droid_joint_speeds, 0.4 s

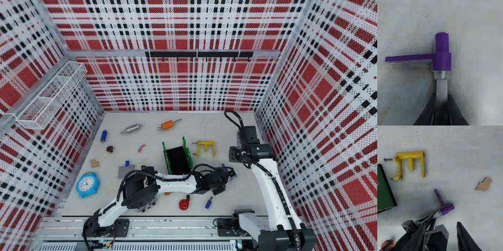R joints 3 64 66 -64 1 8, 259 -295 204, 46 0 -89, -8 -100 -5, 40. L joints -72 134 97 -12 -12 2, 209 -249 18, 37 -55 -74, -90 -40 -16, 13. Camera -124 -71 879, 65 0 -76, 0 -100 0

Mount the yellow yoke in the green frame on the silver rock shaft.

[0.02, 0.20, 0.15, -0.22, -0.14, 0.48, 0.56, -0.02, -0.46, -0.60, 0.20, -0.25, 0.48, 1.00]
